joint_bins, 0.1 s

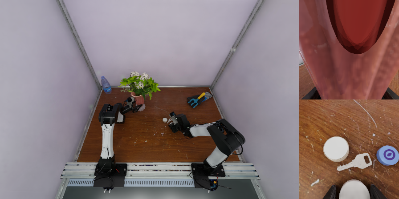R joints 32 97 33 15 -1 0, 323 -121 14, 56 33 -76, 51 -86 0, 49. L joints -2 141 63 84 55 -3, 497 155 81, 54 -84 5, -84 -55 -2, 69. Camera -128 61 891, 63 0 -78, 0 -100 0

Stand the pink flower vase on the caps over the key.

128 121 132 117 128 128 139 128 123 127 125 128 128 78
